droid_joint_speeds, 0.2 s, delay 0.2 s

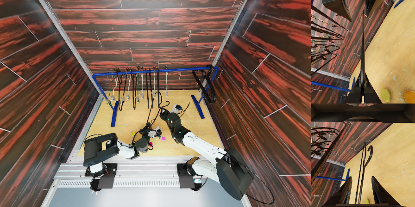R joints 34 71 34 20 18 55, 355 -128 202, 93 25 -28, -3 -68 -73, 45. L joints -69 111 36 73 -60 58, 277 -12 134, 99 -16 -3, -10 -49 -86, 2. Camera -47 -63 796, 62 0 -79, -1 -100 0

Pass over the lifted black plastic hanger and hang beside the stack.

[-0.10, 0.61, 0.31, 0.21, -0.10, 0.09, 0.50, 0.00, 0.00, 0.00, 0.00, 0.00, 0.00, 1.00]
